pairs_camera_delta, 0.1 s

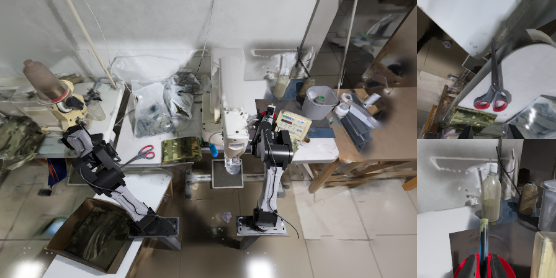R 313 -133 1112, 37 -77 51, 93 30 -22, 16. L -427 86 1005, 33 33 88, -57 -68 46, 35. Camera 985, -3 -54 -84

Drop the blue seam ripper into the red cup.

R: position x=+0 y=+10 z=+8 rotation rx=-0.4 ry=+0.3 rz=+0.5 grip=+12 | L: position x=+0 y=+0 z=+0 rotation rx=-0.1 ry=+0.1 rz=+0.0 grip=+1
